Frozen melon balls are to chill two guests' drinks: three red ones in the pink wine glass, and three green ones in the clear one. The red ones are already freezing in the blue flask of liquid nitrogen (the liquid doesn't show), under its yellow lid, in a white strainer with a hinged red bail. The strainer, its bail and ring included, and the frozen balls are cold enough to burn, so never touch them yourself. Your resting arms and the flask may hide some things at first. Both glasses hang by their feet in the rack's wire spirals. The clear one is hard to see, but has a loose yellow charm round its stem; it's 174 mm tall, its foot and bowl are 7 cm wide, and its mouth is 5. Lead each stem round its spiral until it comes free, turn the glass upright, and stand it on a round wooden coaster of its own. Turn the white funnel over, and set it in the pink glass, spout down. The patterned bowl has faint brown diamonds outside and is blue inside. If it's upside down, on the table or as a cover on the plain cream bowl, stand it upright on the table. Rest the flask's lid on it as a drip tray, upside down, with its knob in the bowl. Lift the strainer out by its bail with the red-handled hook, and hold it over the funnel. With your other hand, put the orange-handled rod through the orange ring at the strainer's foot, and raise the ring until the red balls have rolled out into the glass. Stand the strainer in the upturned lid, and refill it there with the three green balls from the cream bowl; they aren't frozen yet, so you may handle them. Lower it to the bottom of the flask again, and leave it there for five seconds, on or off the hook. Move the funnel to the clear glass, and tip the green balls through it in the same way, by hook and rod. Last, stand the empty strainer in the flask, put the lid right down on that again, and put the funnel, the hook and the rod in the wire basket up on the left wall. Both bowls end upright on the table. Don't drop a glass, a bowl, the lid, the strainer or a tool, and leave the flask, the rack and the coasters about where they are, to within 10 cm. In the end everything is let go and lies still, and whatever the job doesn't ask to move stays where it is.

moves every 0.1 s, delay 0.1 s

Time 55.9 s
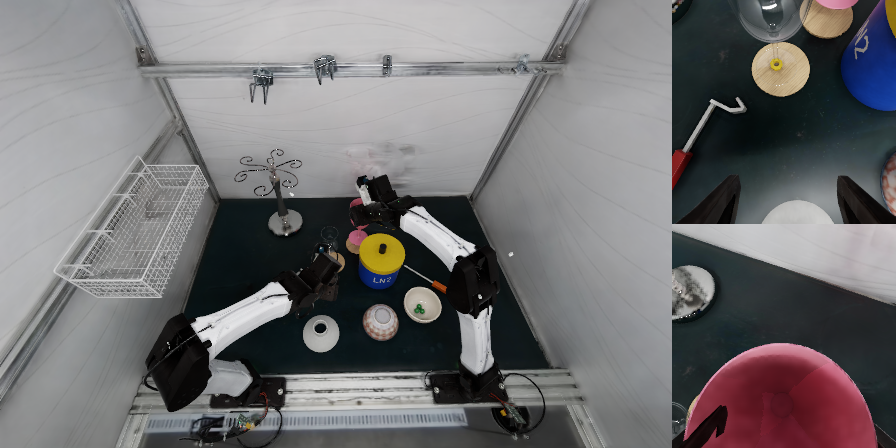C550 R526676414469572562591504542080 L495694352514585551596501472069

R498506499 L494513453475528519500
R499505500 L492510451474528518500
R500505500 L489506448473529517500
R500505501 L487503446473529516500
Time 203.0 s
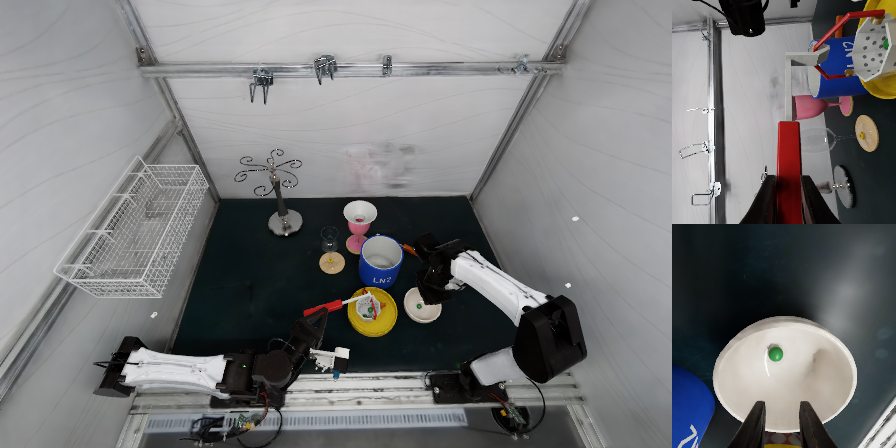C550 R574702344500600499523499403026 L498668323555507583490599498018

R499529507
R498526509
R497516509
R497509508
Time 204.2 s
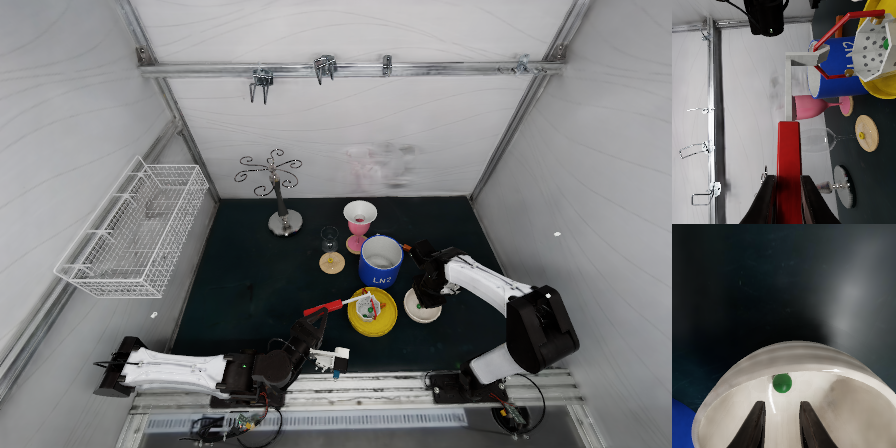C550 R573712346500600500522500402026 L498668323555507583490599498018

R500515500
R499515501
R499513501
R499510502
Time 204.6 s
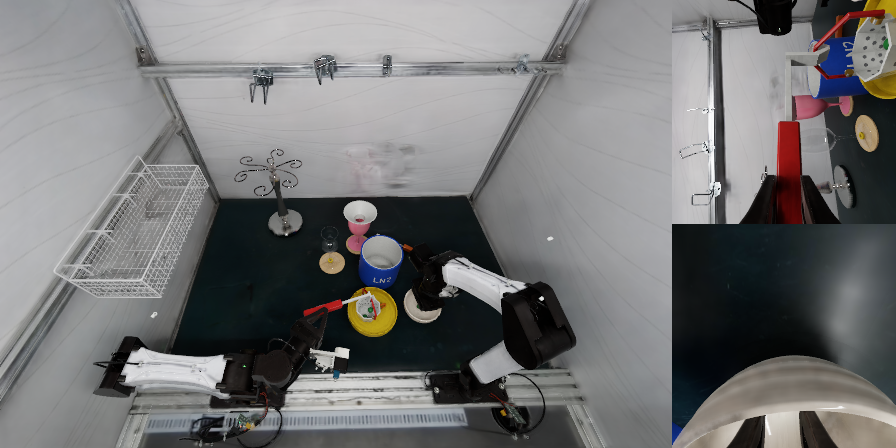C550 R574717345500600499522499402026 L498668323555507583490599498018

R499506502
R499503502
R499501501500499500495
R500501500500499500495
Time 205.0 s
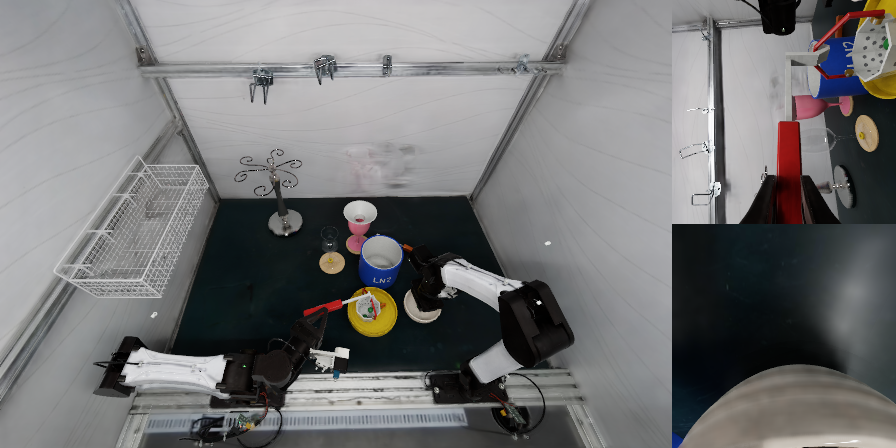C550 R573718346500600500522500402025 L498668323555507583490599498018

R500501499500499500495
R500501499500499500495
R500501499499499500495
R500500499500499500495
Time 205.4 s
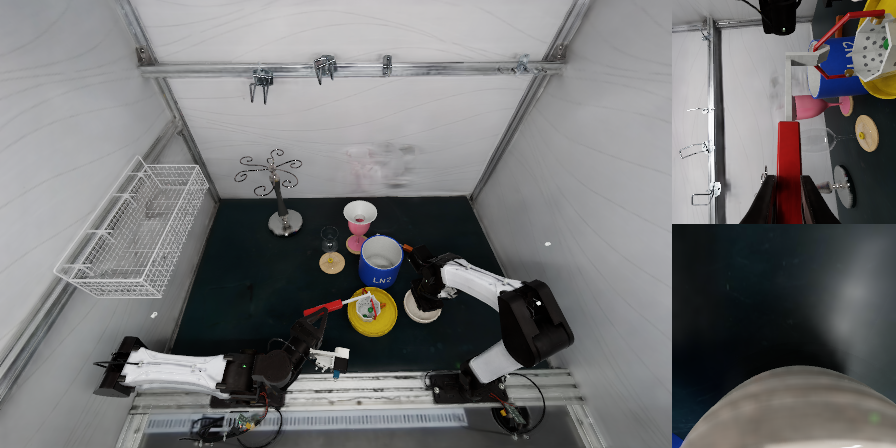C550 R573718346500600500522500402017 L498668323555507583490599498018

R500500499500499500495
R500500499500500500495
R500500499500500500495
R500500499500500500495
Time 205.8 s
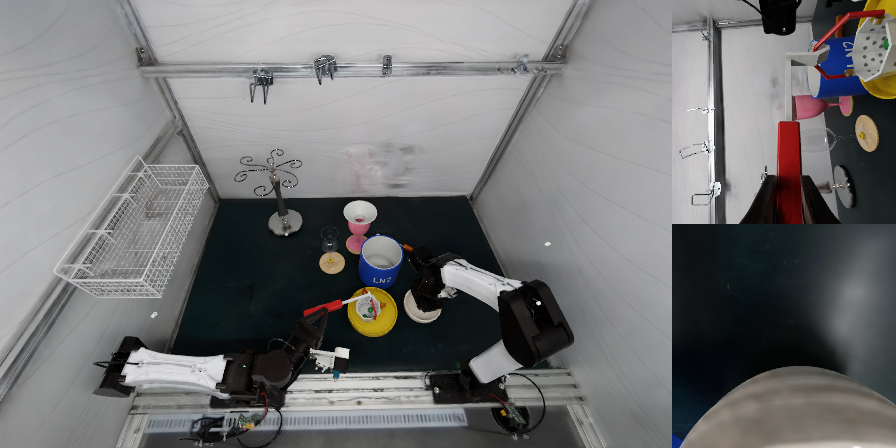C550 R573718346500600500523500403016 L498668323555507583490599498018

R500485500500500500508
R499470502501500501500
R494452500501499503500
R487437499502498506500
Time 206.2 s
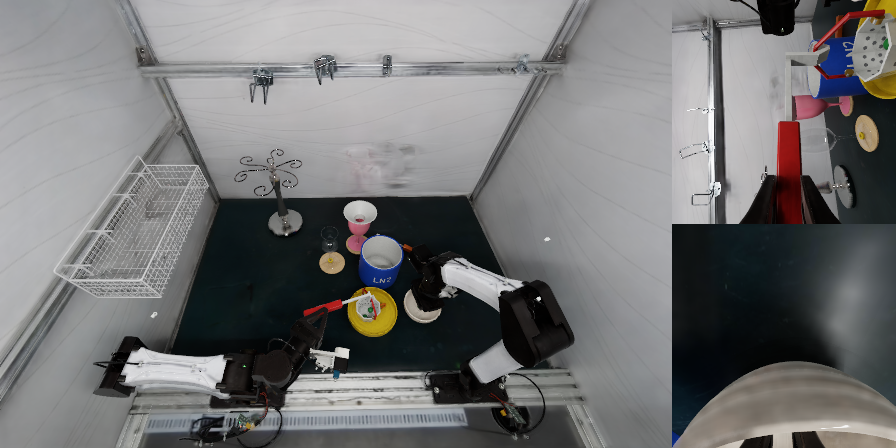C550 R573713347500600500523500403016 L498668323555507583490599498018

R471439493498497513500
R458448485492496520500
R442462480487495527500
R432470478484495532500
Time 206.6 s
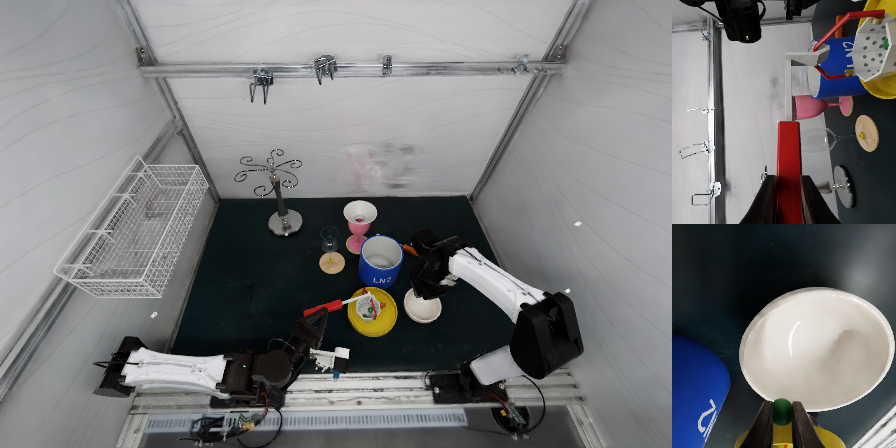C550 R564697347485599500527504404016 L498668323555507583490599498018

R427469478483494535500
R425464478483494537500
R436462480486494534500
R448463482489495530500
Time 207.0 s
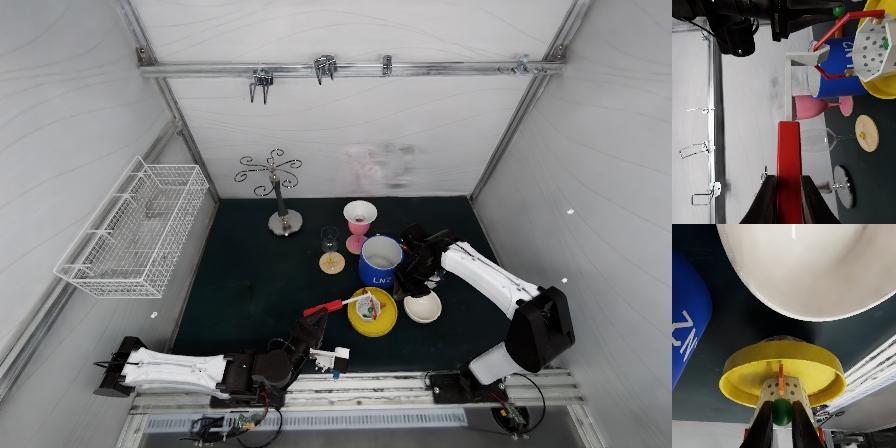C550 R545690342458589484534500406016 L498668323555507583490599498018

R465473488492497521500
R477480494495499515500
R484485498497500510500
R487487500498500507500
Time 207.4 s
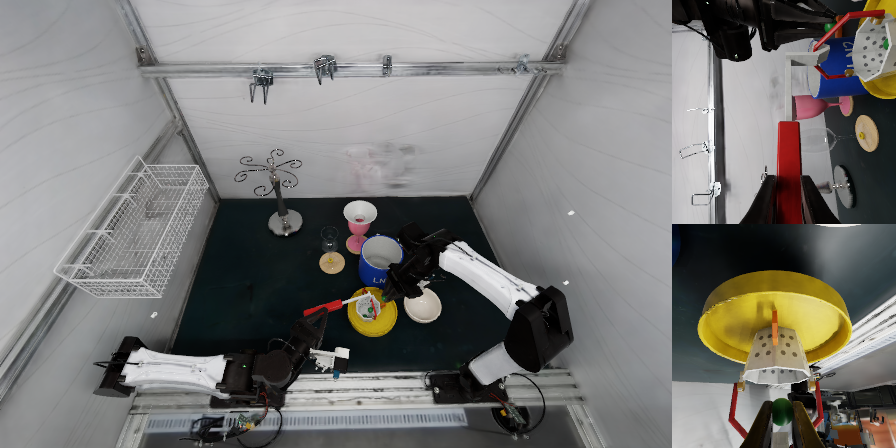C550 R539687338447582478536499407016 L498668323555507583490599498018

R489488501499500506500
R490489501499500505500
R492491500499500504500
R495495500
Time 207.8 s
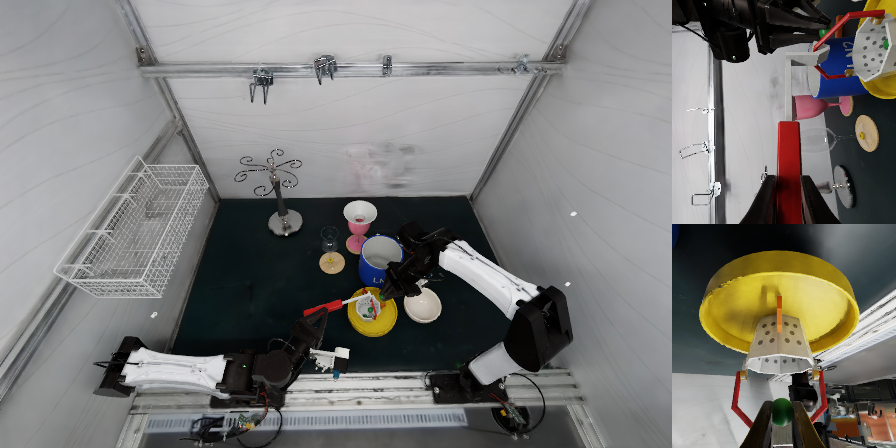C550 R537684339444580478537500407016 L498668323555507583490599498018

R497498500
hold
hold
hold
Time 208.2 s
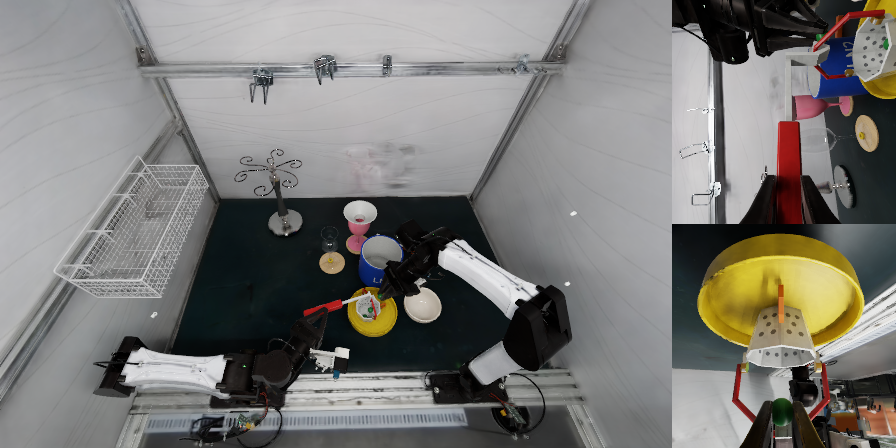C550 R536683339443579477536499407016 L498668323555507583490599498018

hold
R495509498 L500498500
R489517496 L500496500
R490517496 L500496500
R496514498 L500496500
R500509501 L500497500
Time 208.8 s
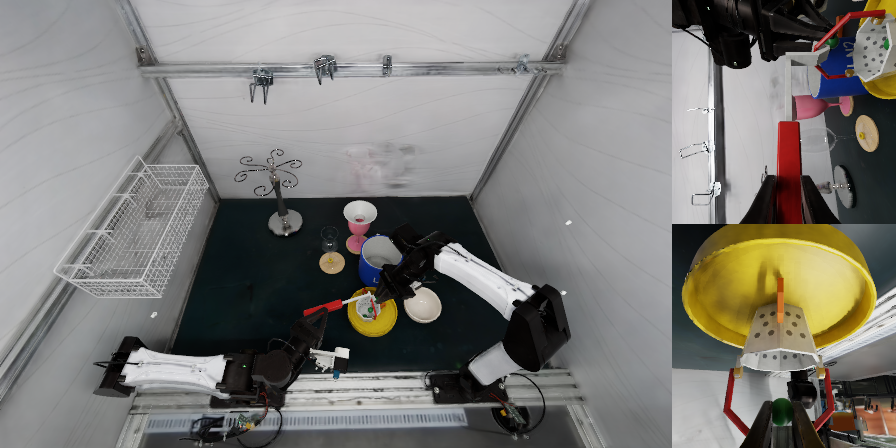C550 R533686337442578476538500407016 L498668323555507583490599498018

R502507501 L500497500
R503507499 L500498500
R504507499
R502508498
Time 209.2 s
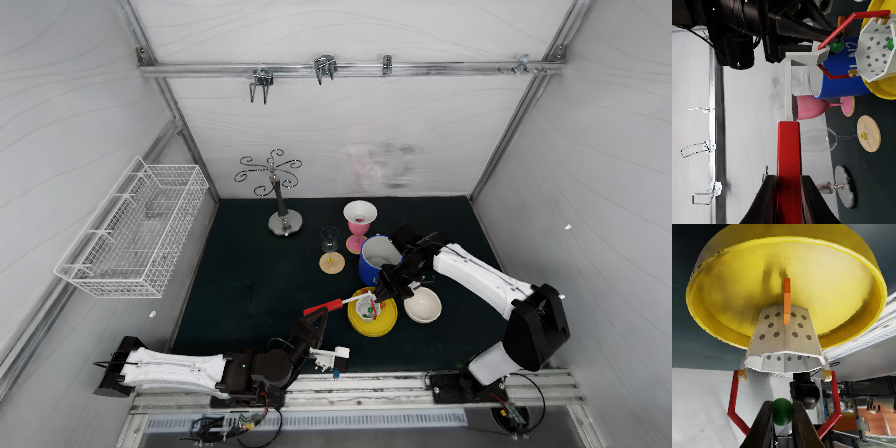C550 R533687338442578477537500407016 L498667323555507583490600498018

R500508499
R496511498
R493513498
R493512498
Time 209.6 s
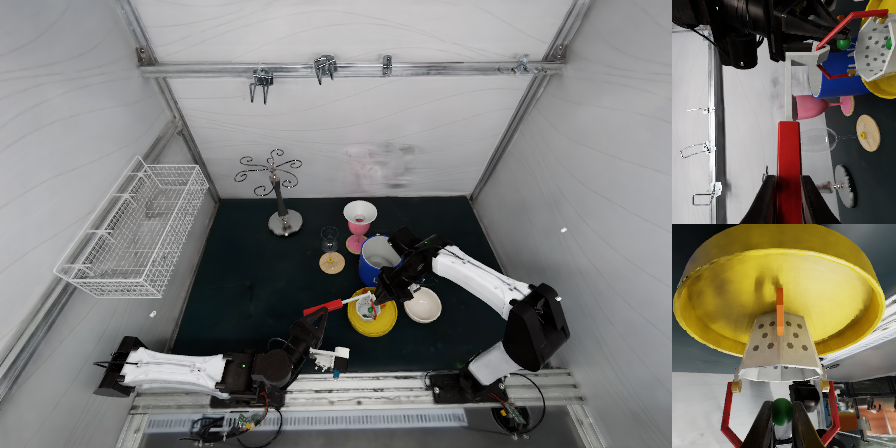C550 R532690336443578476537499407016 L498667323555507583490599498018

R494510500
R496506502
R498503502
R500502502501501499514
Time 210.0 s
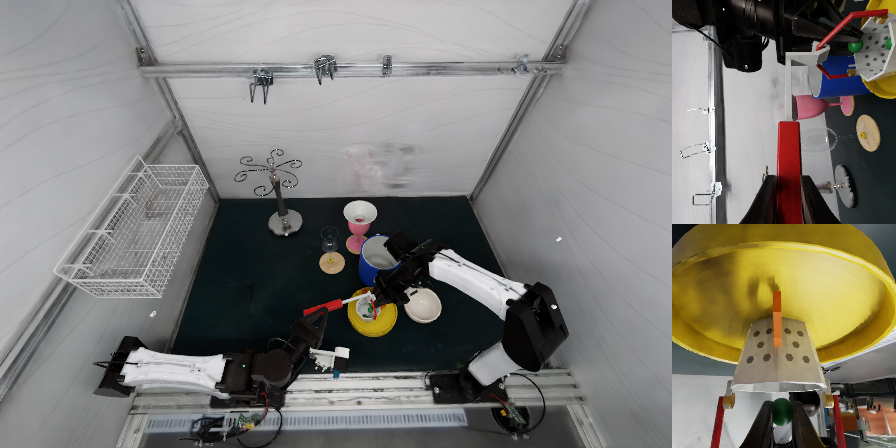C550 R530691336442578477537499407016 L498667323555507583490599498018

R500502501501501499506
R501502501
R501502500
hold
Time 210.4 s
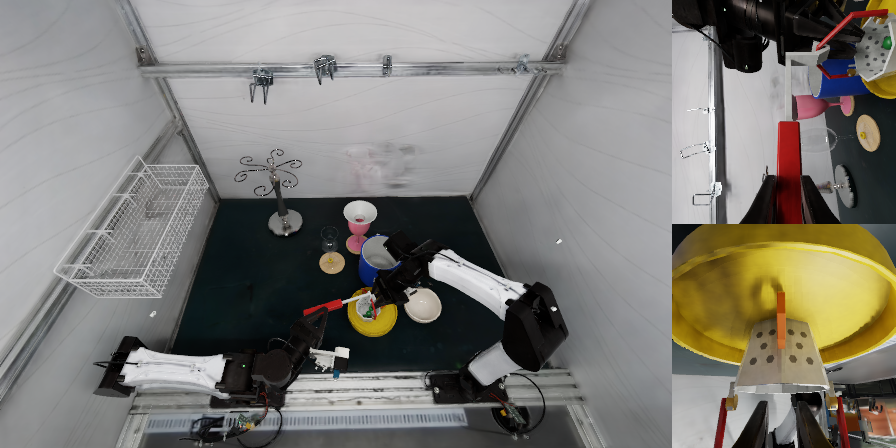C550 R530692336442579477536499407022 L498667323555507583490599498018

hold
hold
hold
hold
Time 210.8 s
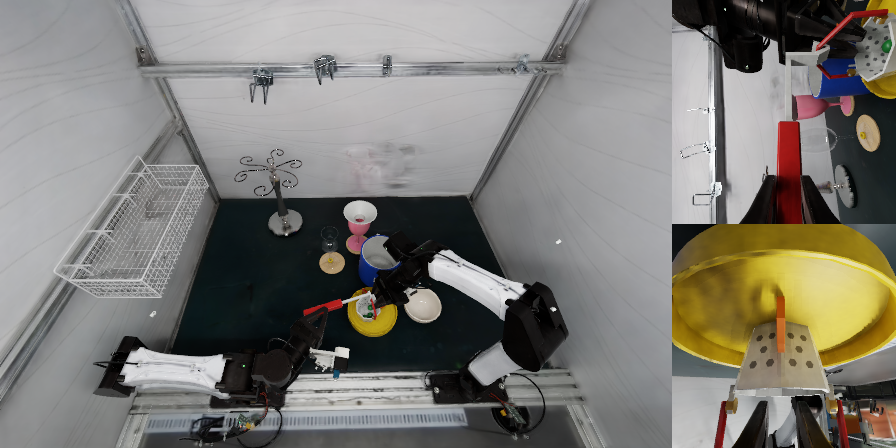C550 R530692336443579478536499407022 L498667323555507583490599498018

R505489503501499502500
R509480506501499503500
R519470511504499502500
R525462516507499501500
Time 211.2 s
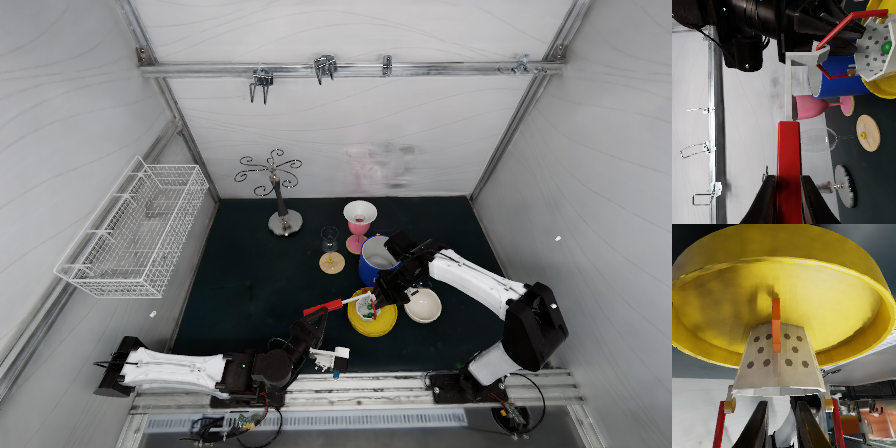C550 R532691337443579477536499407022 L498667323555507583490599498018

R529461526516500500500 L500498500
R532462535524501498500 L500497500
R536464541531502495505 L500494500
R539464546535504493505 L500491500
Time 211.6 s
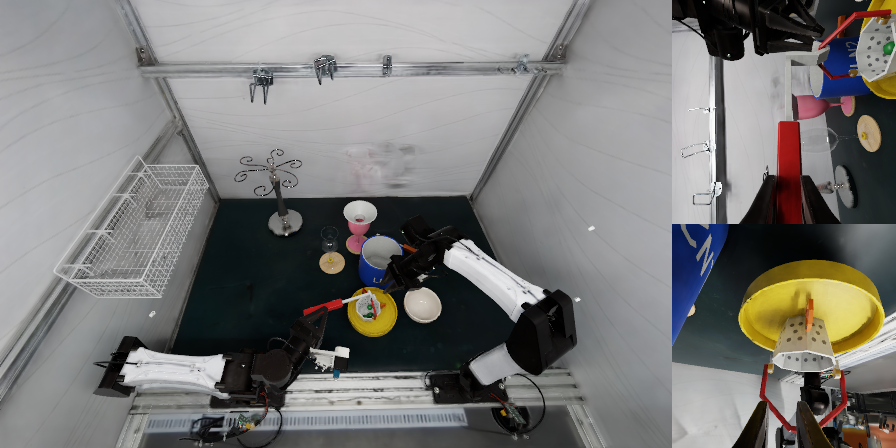C550 R541680348443582494532515406023 L498666323555507583490599498018

R543463547536505491505 L500484500
R545460548537507489500 L501477500
R538466541531507490500 L501473500
R531473531525506491500 L500472500
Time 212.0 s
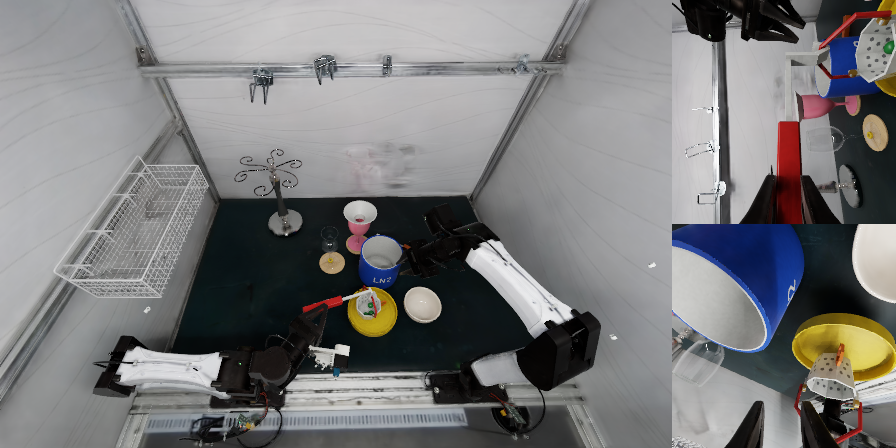C550 R553672359451584523527539412028 L498660323555507583491600498018

R520481521517504494500 L500475500
R512486515512502496500 L500479500
R506489511508500498500 L500486500
R504490508507499499500 L500492500
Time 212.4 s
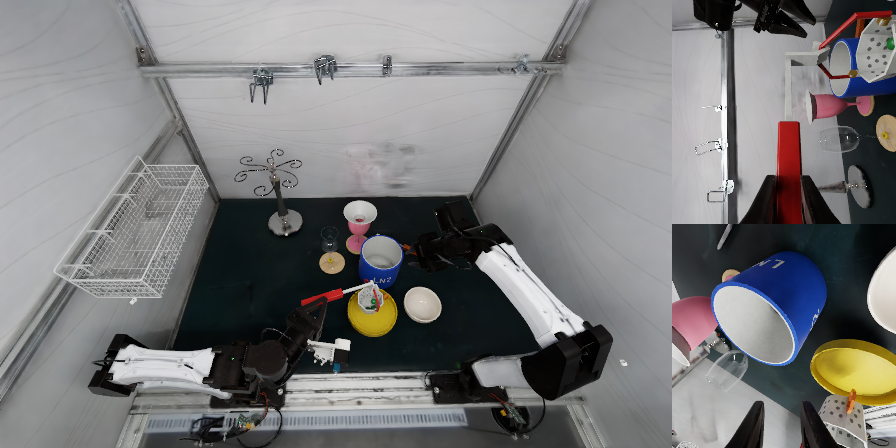C550 R557670362456584532526546415028 L498651323555506583491600498018

R503490508506499499500 L500497500
R503490508506499499500
R503490507506500499500
R502491505505500500500
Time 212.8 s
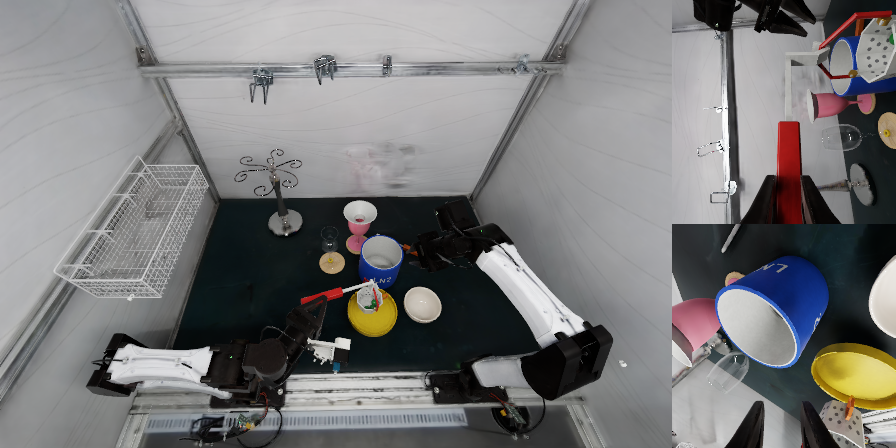C550 R558669363457584534527548416028 L498651323555508583489599498018

R500493503503500500500 L500498500
R500495502 L500497500
R500498501
hold
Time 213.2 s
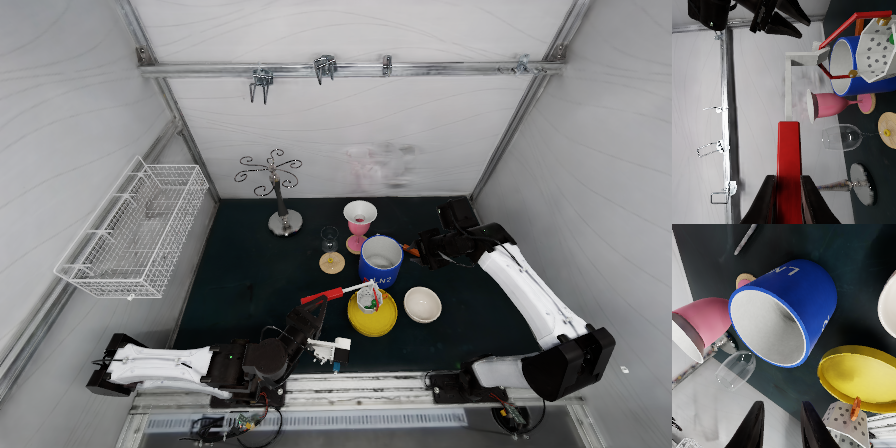C550 R558667365457582537527551418028 L498650323555507583490599498018

R500502499
R500502499
R500502499
R500502499
R500502499
R500502499
R500502499
R500502499
R500502499
R500502499
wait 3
L500497501
L500494503
L501487509
L502483515
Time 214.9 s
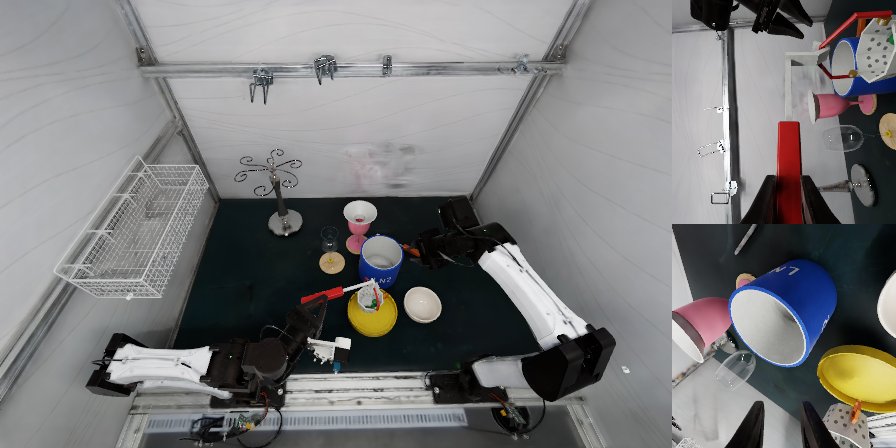C550 R558667364457582537527551418028 L498649323556507583491600498018

L505479524
L508477528500503501490
L512479532500506502490
L515481533500509502490
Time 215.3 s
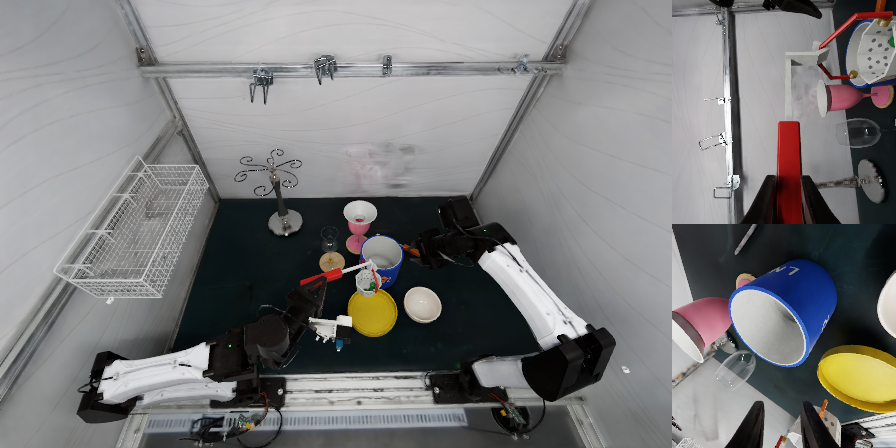C550 R558667364457582537527551418028 L498641334550507586491600496018

L515486524501510501490
L518487524501511501490
L519485526502511500490
L515480525503509498490
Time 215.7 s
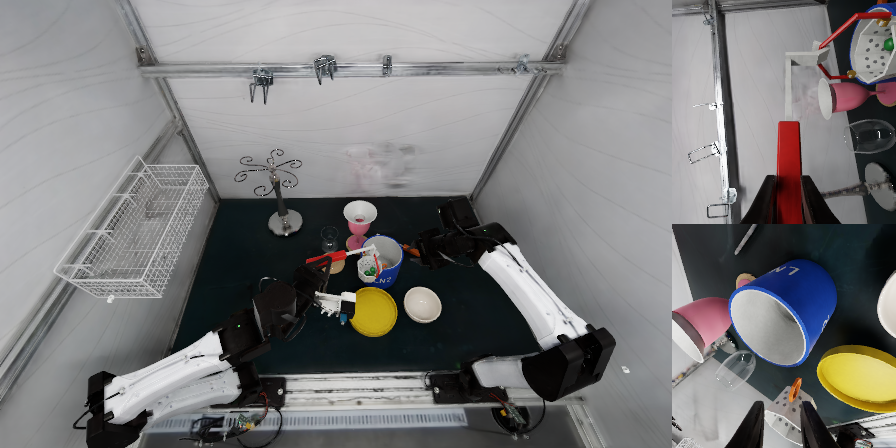C550 R558667364457582537527551418028 L501641346553514583485599493018

L514477528504508496490
L515477529504508496490
L514479528504507496490
L513483525504507497490
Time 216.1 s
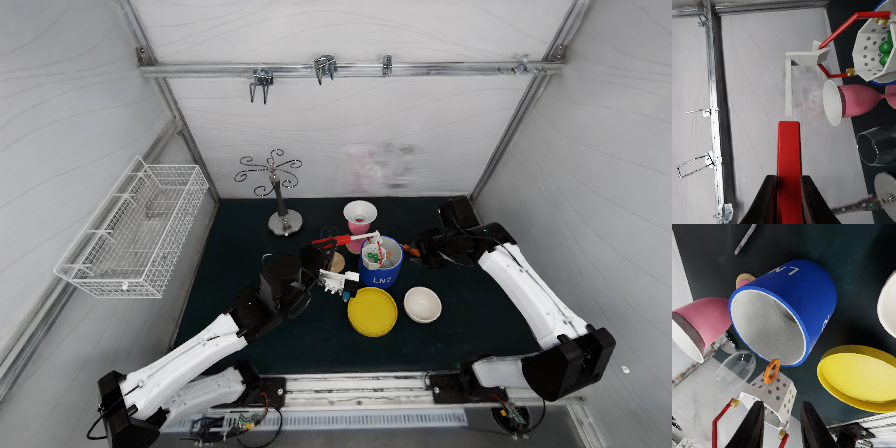C550 R558667364457582537527551418028 L504639358555515582485599492018

L512486520505507497490
L509486518505506497490
L508486513505505496490
L506486510505504496490
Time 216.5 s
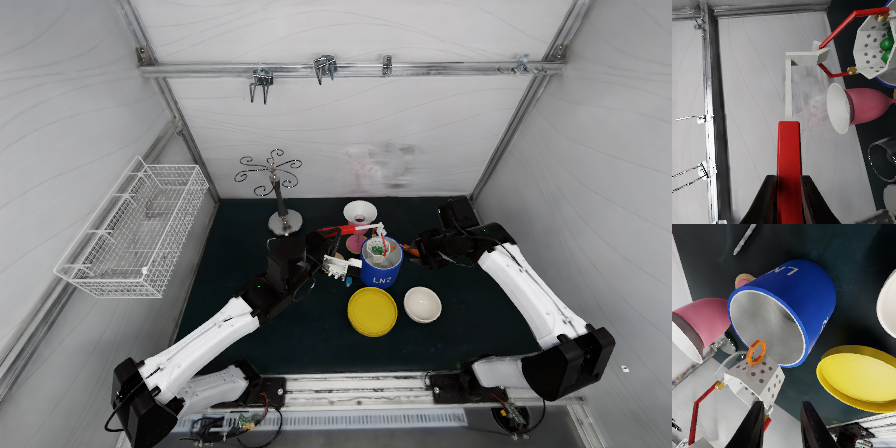C550 R558667364457583536527550418028 L506640364558516580484598492018

L505487509505503496490
L504488509505503497490
L503489509505502497490
L503488508505502497490
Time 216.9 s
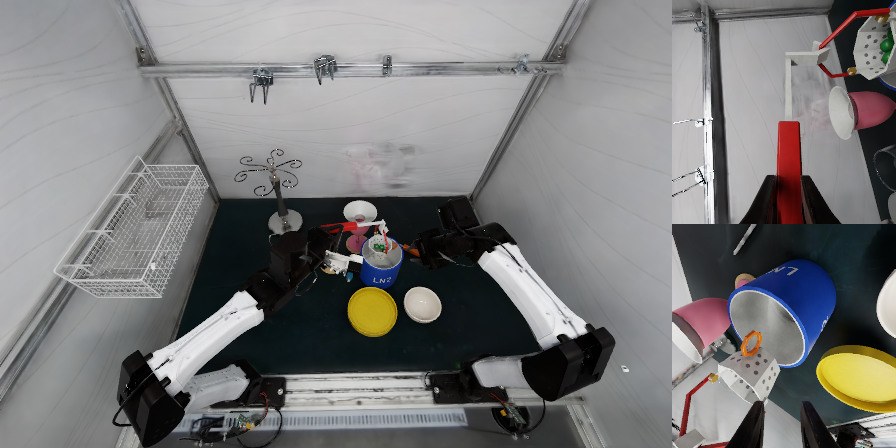C550 R558667364457583536527550418028 L508640367560516579485599492018

L503489506505502497490
L502491505505502497490
L501491504505501497490
L500492503505501497490
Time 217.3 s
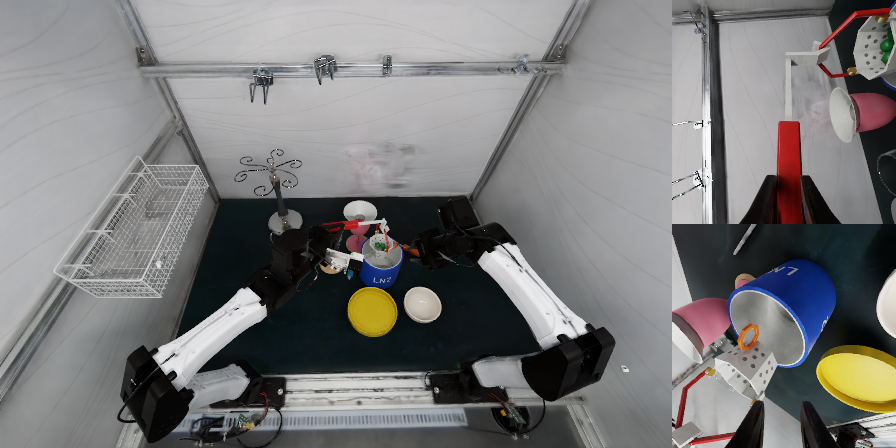C550 R558667364457583536527550418028 L508640369561514578486599493018

L500493502504501498490
L500495501503501499490
L500497501
L500497501
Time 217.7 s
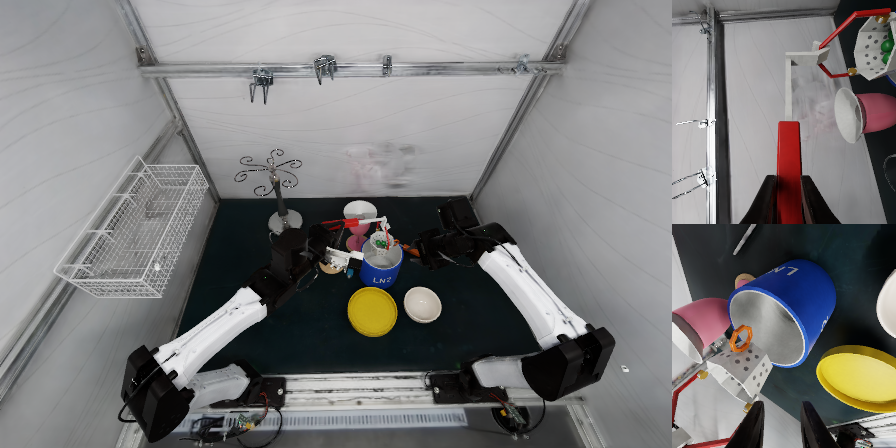C550 R558667364457583536527550418028 L509639369561513578486599495018

L500497501
hold
hold
hold
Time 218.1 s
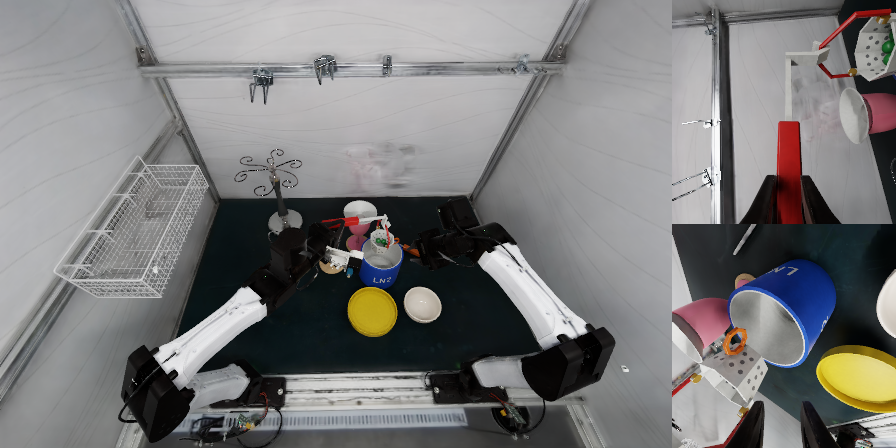C550 R558667364457583536527550418028 L509638369562511578487599497018

L499503500
L499503500
L499504500
L500503500
L500503500
hold
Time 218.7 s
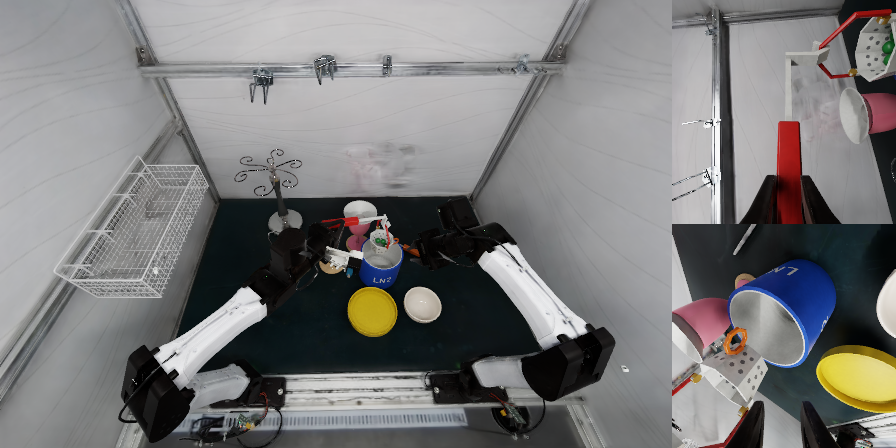C550 R558667364457583536527550418028 L508638369562511578487599497018

hold
L500503500
L500505499
L501509499
L501510499
L501510499
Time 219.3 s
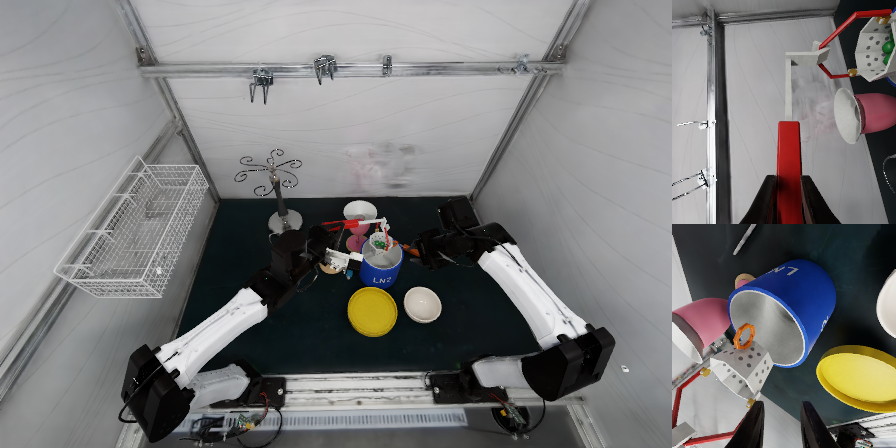C550 R558667364457583536527550418028 L508642369562512578486599495018

L501508499
L502505499
L502502499502500498490
L502498499502500498490
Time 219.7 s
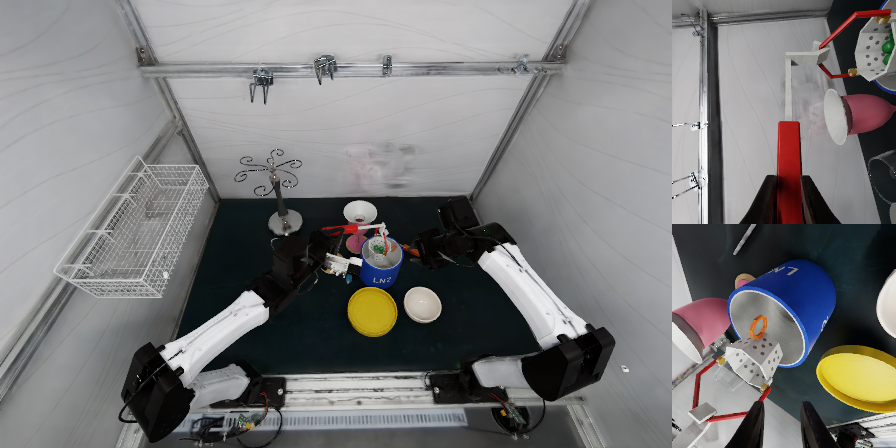C550 R558667364457583536527550418028 L508646369562513578486599495018

L501496500
L501496500
L501497500
L502501499
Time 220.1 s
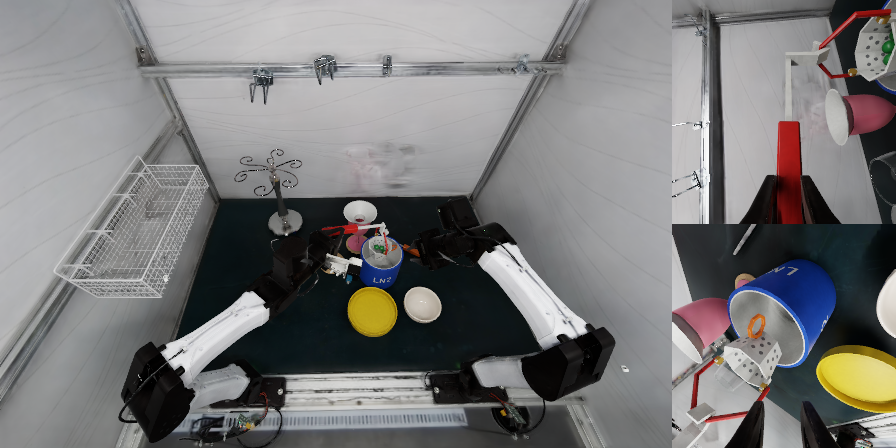C550 R558667364457583536527550418028 L508646369562512578486599496018

L502505499
L501514500
L501520500
R493500512504497500500 L501529500
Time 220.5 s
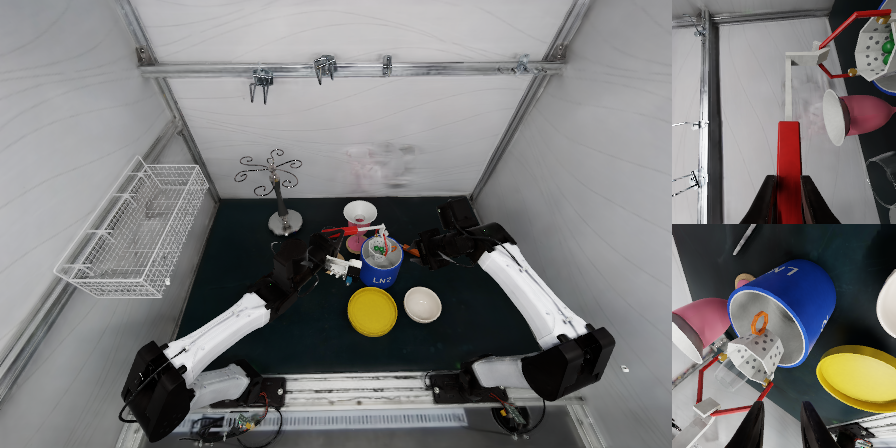C550 R558667364457583536527550418028 L508650369562512578486599496018

R485500524509495500500 L502534500
R475499544516491499500 L501536501
R467496559522488499500 L502535501503499497490
R461492568527486498500 L502529501504499496490
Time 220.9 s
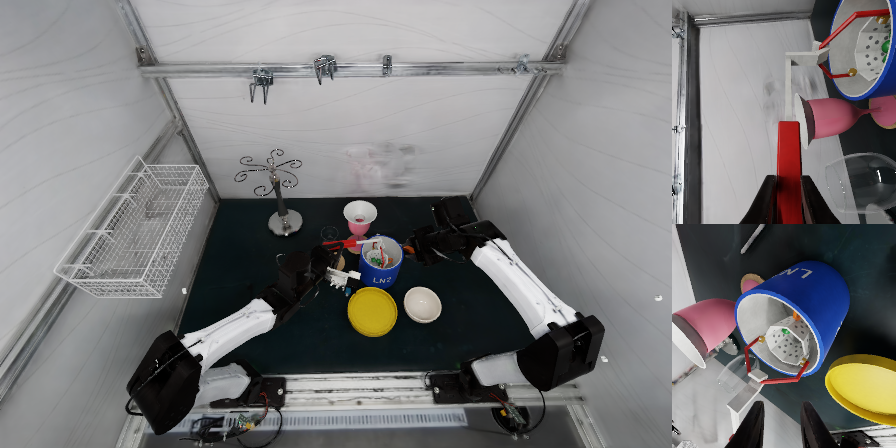C550 R555670371456581538530553421028 L508665368561516577484598493018

R458485573532486498500 L502523501505500496490
R461480566532488499500 L501514502506499495490
R465477557530490500500 L501509502506499495490
R477476540523493500500 L502505501506500495490
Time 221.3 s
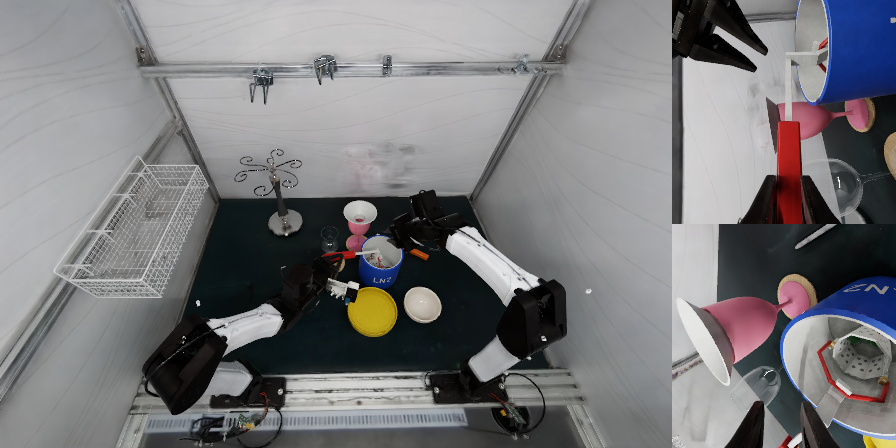C550 R542674390451573548541568439028 L508677368561515578484599493018

R486476526517496500500 L501508501504500497490
R493477515513498500500 L501508501502500498490
R494480510510498500500 L501508500
R495483508508498500500 L501507499
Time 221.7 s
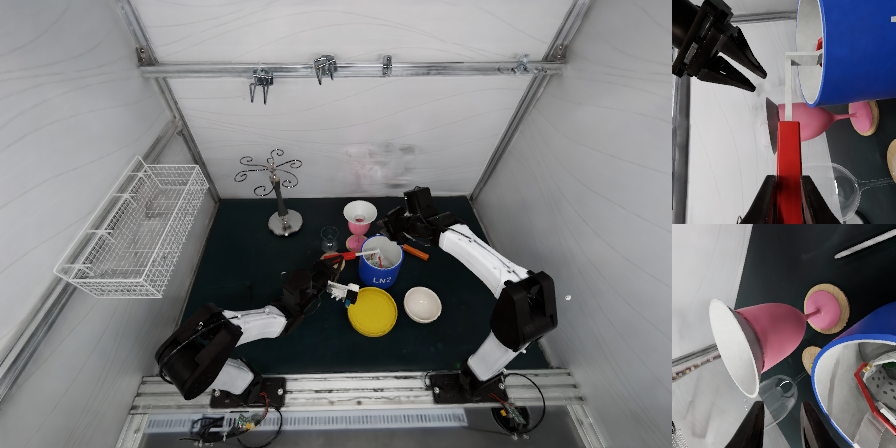C550 R540672395450568553542573446028 L508680369562510578487599497018

R495484507507498500500 L501508499
R496486506506499500500 L501507499
R498491504504500500500 L501507499
R499496502 L500507498
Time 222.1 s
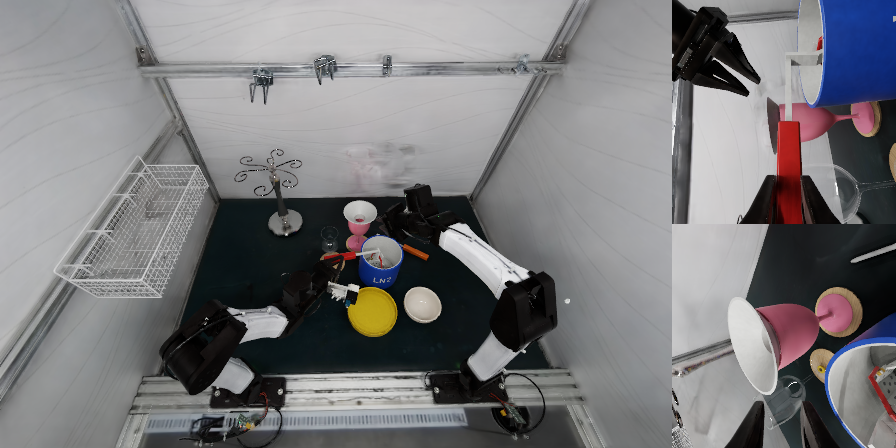C550 R539669397449565556542576451028 L509680369562509578488599498018

L500507498
L500507499
L501506499
L501506499
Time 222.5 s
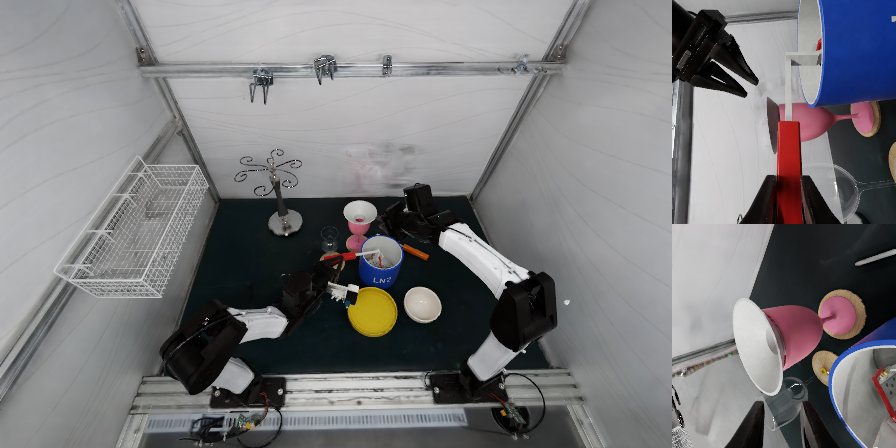C550 R539668397449565557542576451028 L508680369562509578488599498018

L501505499
L500505500
L500504500
L499503500
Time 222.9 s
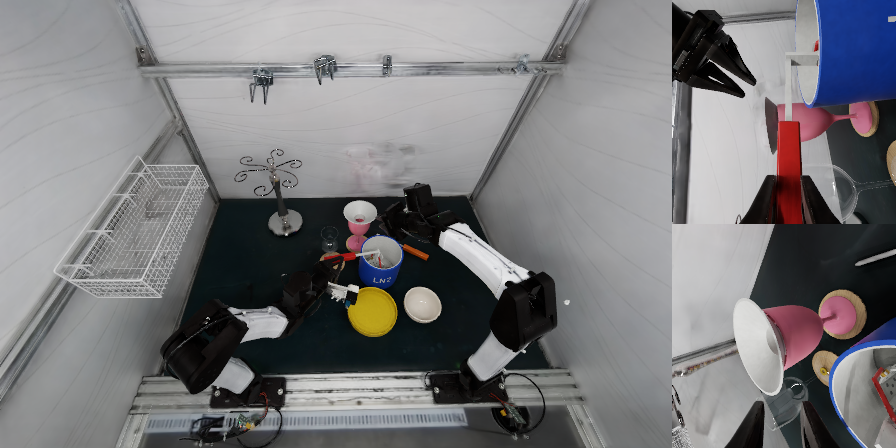C550 R539668397449565557542576451028 L508681369562509578488599498018

L500503500
L500502500
hold
hold
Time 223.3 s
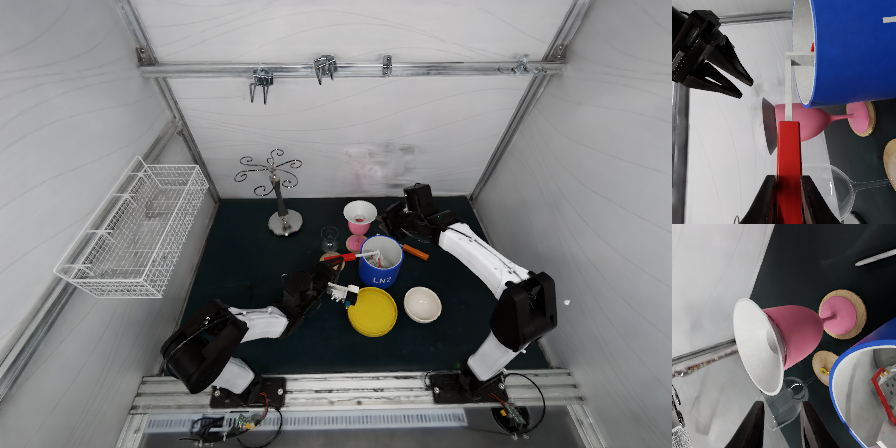C550 R539668397449565557542576451028 L508681369562511578487599497018

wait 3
R495507505
R491512509
R491513510
R494511509
